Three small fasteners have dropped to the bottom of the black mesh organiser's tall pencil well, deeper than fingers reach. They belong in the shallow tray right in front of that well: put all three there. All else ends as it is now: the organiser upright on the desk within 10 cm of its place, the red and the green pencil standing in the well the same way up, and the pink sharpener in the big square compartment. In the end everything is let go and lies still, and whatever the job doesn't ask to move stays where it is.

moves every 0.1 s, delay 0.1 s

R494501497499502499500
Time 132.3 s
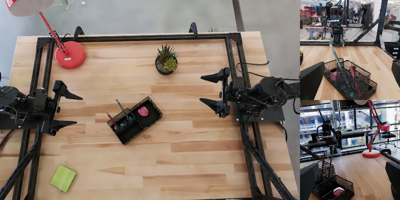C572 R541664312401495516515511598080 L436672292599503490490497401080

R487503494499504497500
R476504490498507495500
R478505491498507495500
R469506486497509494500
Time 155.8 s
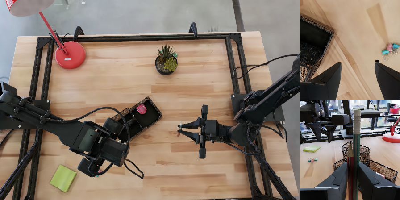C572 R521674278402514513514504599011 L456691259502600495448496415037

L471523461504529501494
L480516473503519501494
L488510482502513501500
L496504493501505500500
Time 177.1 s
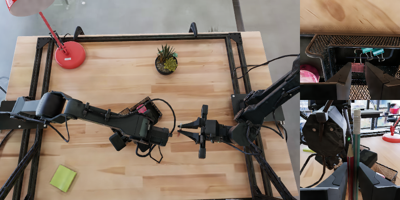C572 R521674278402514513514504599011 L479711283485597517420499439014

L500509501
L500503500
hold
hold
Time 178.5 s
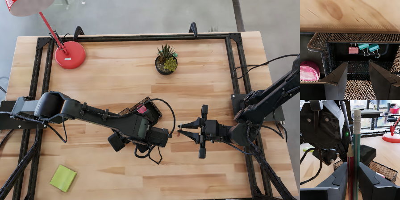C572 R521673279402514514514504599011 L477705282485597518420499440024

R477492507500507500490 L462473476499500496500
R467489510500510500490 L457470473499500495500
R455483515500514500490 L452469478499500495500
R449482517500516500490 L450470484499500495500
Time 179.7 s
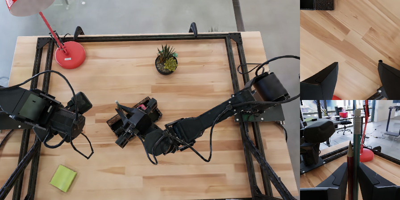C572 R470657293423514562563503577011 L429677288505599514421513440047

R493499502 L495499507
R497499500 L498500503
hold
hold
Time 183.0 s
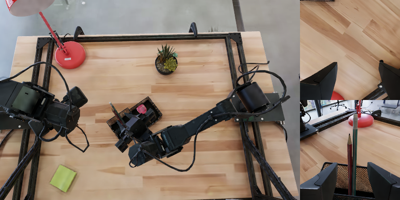C572 R472684289431537562568507573037 L426676291506599514422514439048

R525482462489510490520
R522486466490510491512
R514490476493507494511
R510494484495504496505
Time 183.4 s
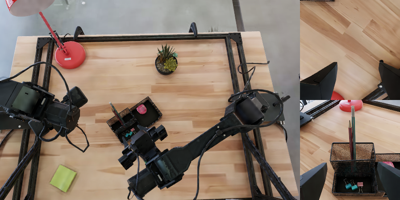C572 R482677275445553564579507561061 L426676291506599514422514439048

R503498493498502498500
R501500498
hold
hold
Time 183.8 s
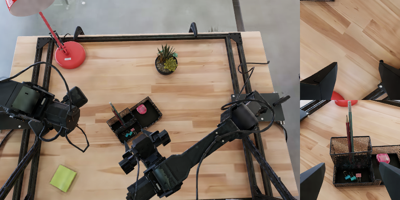C572 R483676273449557565581506558064 L426676291506599514422514439048

hold
hold
hold
hold
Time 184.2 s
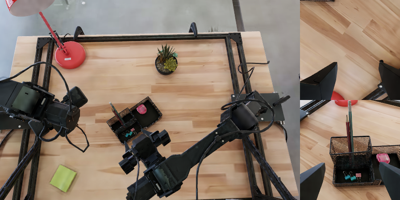C572 R483676273449557565581506558064 L426676291506599514422514439048

hold
hold
hold
hold
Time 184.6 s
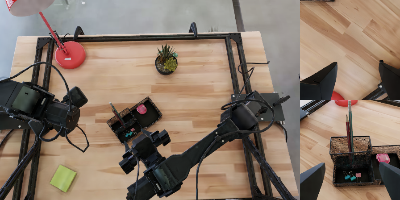C572 R483676273449557565581506558064 L426676291506599514422514439048

hold
hold
hold
hold
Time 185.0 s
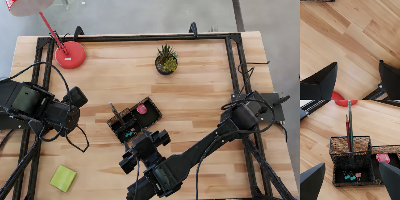C572 R483676273449557565581506558064 L426676291506599514422514439048

done
